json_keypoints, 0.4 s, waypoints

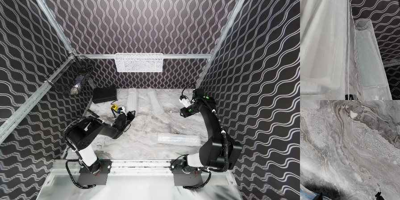R 321 -318 179, 30 15 -94, 42 -91 -1, 56. L 389 79 82, 88 -38 -27, 5 -50 86, 4. Camera -55 -60 800, 63 0 -78, 0 -100 0
{"right": {"points": [284.9, -335.9, 292.5, 304.4, -283.3, 179.8, 336.7, -352.5, 178.9]}, "left": {"points": [283.2, 124.3, 114.8, 389.8, 72.7, 92.5, 388.7, 84.6, 72.1]}}

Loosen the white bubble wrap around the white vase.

{"right": {"points": [285.1, -336.2, 292.6, 304.5, -283.6, 179.9, 336.6, -352.4, 178.9]}, "left": {"points": [274.0, 122.6, 120.7, 373.7, 51.1, 113.0, 374.2, 76.9, 66.1]}}
